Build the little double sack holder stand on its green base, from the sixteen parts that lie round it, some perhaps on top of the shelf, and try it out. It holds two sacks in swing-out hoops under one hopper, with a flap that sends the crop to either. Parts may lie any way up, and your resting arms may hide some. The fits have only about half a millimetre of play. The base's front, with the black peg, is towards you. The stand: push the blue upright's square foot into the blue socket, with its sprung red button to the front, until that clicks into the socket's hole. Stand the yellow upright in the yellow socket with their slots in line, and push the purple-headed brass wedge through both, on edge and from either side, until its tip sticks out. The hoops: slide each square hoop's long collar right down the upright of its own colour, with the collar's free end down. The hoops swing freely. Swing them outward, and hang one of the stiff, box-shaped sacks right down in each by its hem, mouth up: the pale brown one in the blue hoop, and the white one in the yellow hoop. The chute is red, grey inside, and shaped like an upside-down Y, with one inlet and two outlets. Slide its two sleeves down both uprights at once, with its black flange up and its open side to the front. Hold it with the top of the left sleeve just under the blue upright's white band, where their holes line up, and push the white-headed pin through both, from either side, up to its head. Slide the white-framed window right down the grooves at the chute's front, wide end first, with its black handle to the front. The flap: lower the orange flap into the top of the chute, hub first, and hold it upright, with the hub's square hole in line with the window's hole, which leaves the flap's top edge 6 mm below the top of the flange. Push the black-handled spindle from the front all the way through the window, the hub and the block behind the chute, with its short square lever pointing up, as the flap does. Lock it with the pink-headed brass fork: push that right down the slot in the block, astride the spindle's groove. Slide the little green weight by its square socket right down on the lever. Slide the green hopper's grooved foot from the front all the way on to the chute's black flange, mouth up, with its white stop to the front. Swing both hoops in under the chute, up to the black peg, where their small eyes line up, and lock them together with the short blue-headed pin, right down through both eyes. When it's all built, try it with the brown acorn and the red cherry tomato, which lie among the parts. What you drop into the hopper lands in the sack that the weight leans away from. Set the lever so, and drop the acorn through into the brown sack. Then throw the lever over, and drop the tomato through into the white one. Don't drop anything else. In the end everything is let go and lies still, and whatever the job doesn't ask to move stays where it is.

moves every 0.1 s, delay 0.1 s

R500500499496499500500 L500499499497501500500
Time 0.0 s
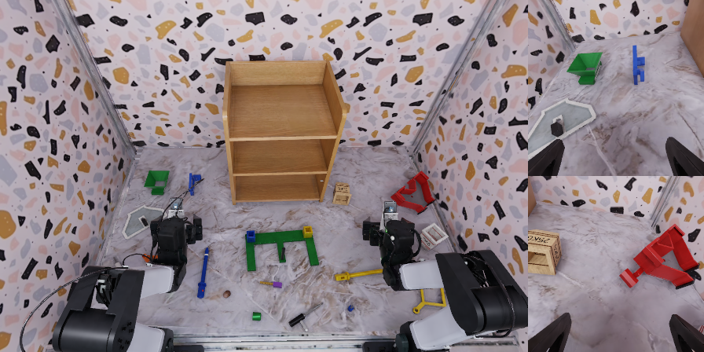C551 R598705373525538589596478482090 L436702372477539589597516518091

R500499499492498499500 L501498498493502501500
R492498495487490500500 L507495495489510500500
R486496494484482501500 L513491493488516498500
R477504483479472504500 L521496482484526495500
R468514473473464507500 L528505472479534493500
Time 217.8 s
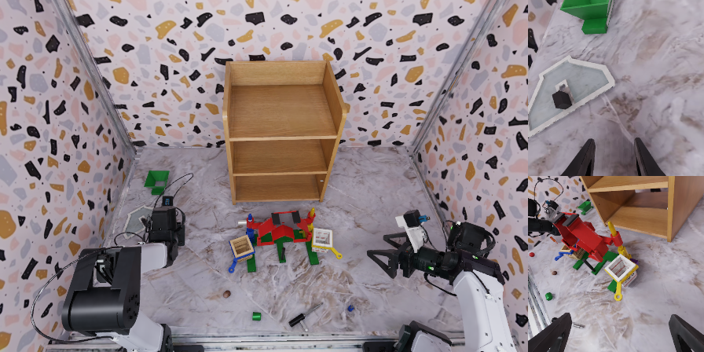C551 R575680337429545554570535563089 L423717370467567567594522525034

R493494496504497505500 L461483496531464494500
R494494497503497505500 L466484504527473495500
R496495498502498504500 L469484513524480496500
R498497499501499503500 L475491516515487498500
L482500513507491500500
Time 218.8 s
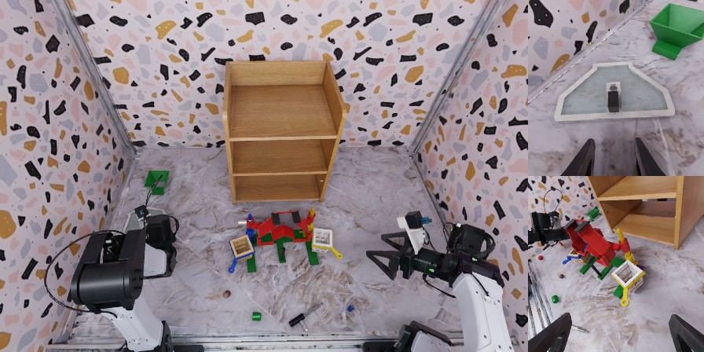C551 R573678336425539554566536566089 L411718369447553566579503561034

L493492507504497502500
L493493506503497502500
L495495503502498501500
L497498501
hold
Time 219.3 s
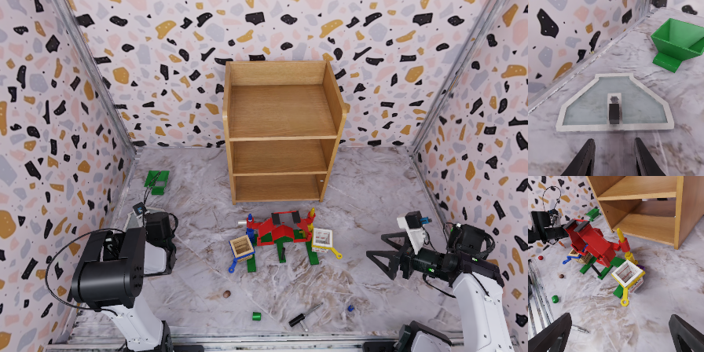C551 R573678336425539554566536566089 L409716371444550567577501564034

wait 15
L500502503500502501500
L499503506500503502500
L494506512
L491506518502502500500
L489504523503502500500
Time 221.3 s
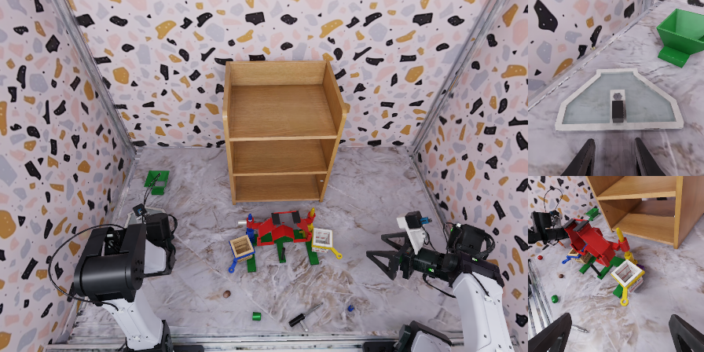C551 R573678336425540554566536566089 L408720371444551565577503564034

L490501524505502499500
L492501519504501500500
L493501515502501500500
L496500510
L498500506
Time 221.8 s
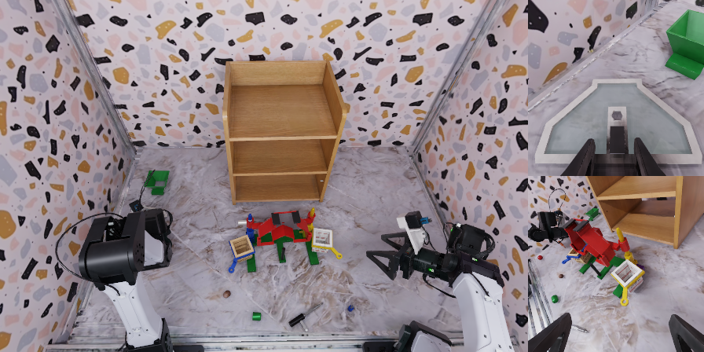C551 R573678336425540554566536566089 L403722377444551565576501565034

L501500504
L501500503
L501500503
L501500503
L501500503
L501500502
L501500501501501500466
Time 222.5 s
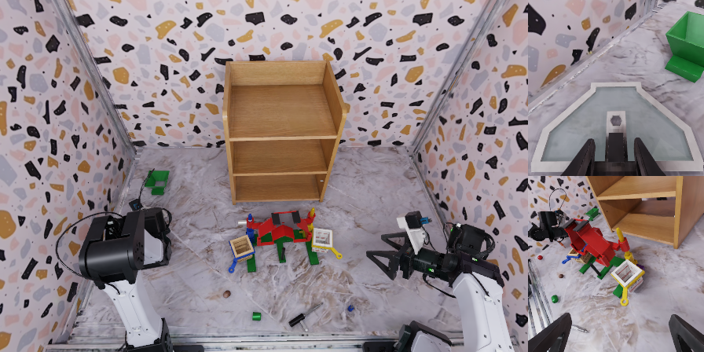C551 R573678336425540554566536566089 L403722378444551566577501564034

L501500501501500500466
L501500500500500500486
L500501499500499500490
L500501499500499500490
L500501499500499500490
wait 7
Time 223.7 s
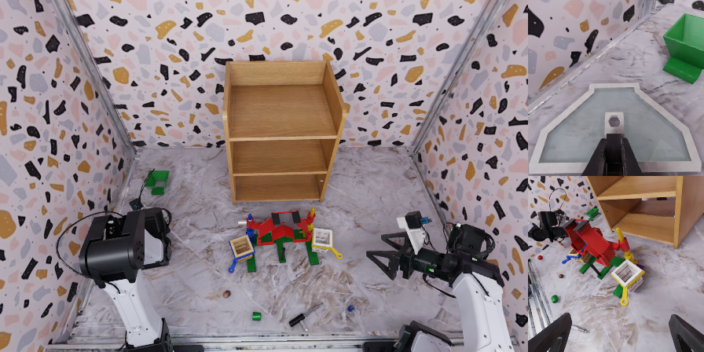C551 R573678336425540554566536566089 L403722379444550567577501564012

R501500507495502498500 L501497497497499500490
R503501514490505496500 L502494495495499500490
R499499527484507495500 L504489492494500500490
R496493538481509493500 L505485488494501501490
R487487551480512493500 L512471496499505508490
R481484559480517494500 L518456506506509514490
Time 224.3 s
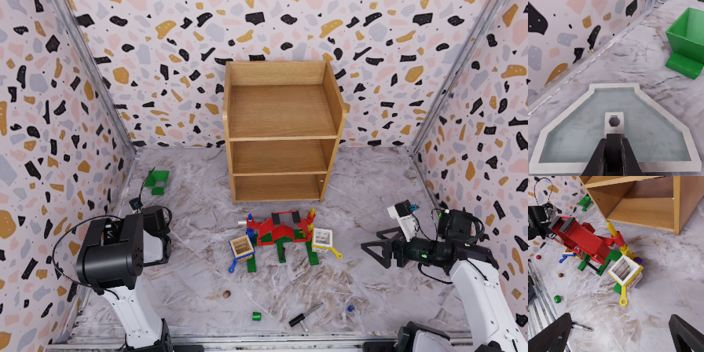C551 R571679343428552546569545557089 L404721377444554563577504564012

R469481563483520496500 L533445512509515522490
R461478564486523497500 L544437515512519527490
R451474561491524500500 L556433512513523531490
R445471558494524502500 L562431508513526533490
R440470550497524506500 L567431502514528533490
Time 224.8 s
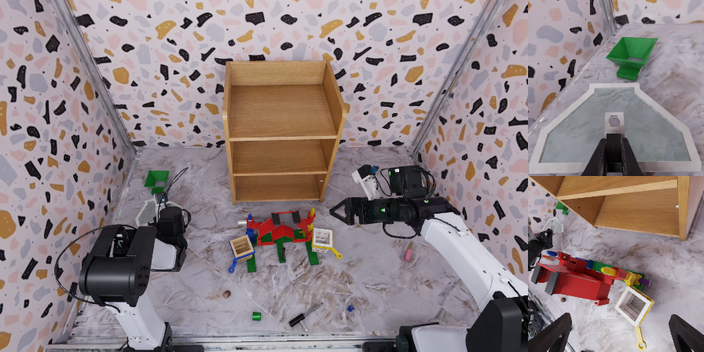C551 R552675362438567541578551536089 L422709379451539578587522544012

R436468545499524508500 L570430498515530533490
R432468536501524511500 L569429492516529533490
R428466532502523514500 L567429486518528533490
R427464524502523517500 L562432480519525532490
R426463520503523519500 L558435475520523530490
